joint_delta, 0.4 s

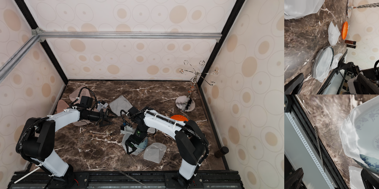R joints 46 100 72 -66 -30 -10, 147 -33 105, -41 32 -85, 70 -48 -52, 94. L joints -10 98 54 -22 59 -27, 308 101 118, 6 -88 -48, 1 -48 88, 94. Camera -114 -64 893, 63 -2 -78, 0 -100 2

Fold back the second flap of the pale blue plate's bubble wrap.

R425536518438437393501 L500505500493501502501
